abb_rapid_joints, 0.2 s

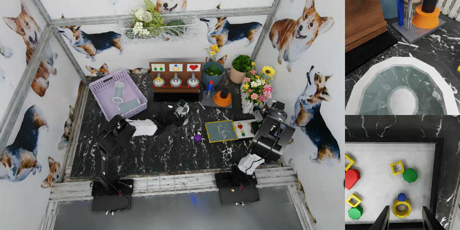R joints -40 90 51 -41 -9 -41, 240 -469 40, 21 0 -98, 6 -100 2, 43. L joints -46 112 59 21 2 0, 360 -72 81, 58 -62 -53, -73 -68 1, 57. Camera -197 1 977, 52 -1 -85, -6 -100 -2
T_ROB_R: MoveAbsJ [-40.1,89.6,50.5,-40.9,-8.6,-40.6], vmax, fine, tool0;
T_ROB_R: g_MoveTo 42.7;
T_ROB_L: MoveAbsJ [-45.6,112.2,59.1,21.2,1.6,0.2], vmax, fine, tool0;
T_ROB_L: g_MoveTo 57.1;

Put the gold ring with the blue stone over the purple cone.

T_ROB_R: MoveAbsJ [-39.8,89.8,49.2,-39.8,-8.7,-40.3], vmax, fine, tool0;
T_ROB_R: g_MoveTo 43.3;
T_ROB_L: MoveAbsJ [-45.4,112.5,59.0,21.5,2.0,0.5], vmax, fine, tool0;
T_ROB_L: g_MoveTo 43.8;
